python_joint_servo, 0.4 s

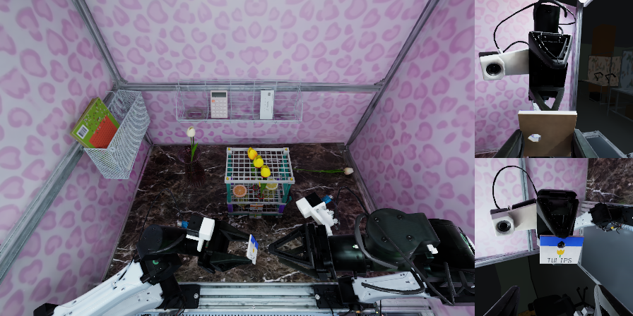R joints 87 64 102 -60 2 90, 25 -20 468, 8 92 -38, -3 -38 -92, 67. L joints -55 40 39 28 44 -20, 43 43 437, -20 -92 33, -98 22 1, 41. Camera -81 59 886, 63 1 -77, 0 -100 -1
right.servo_j([1.510, 1.117, 1.778, -1.045, 0.027, 1.572])
right.gripper.move(0.067)
left.servo_j([-0.961, 0.695, 0.672, 0.495, 0.772, -0.341])
left.gripper.move(0.041)

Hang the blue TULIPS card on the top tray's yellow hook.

right.servo_j([1.515, 1.137, 1.754, -1.009, 0.042, 1.569])
right.gripper.move(0.068)
left.servo_j([-0.994, 0.677, 0.644, 0.583, 0.790, -0.310])
left.gripper.move(0.036)
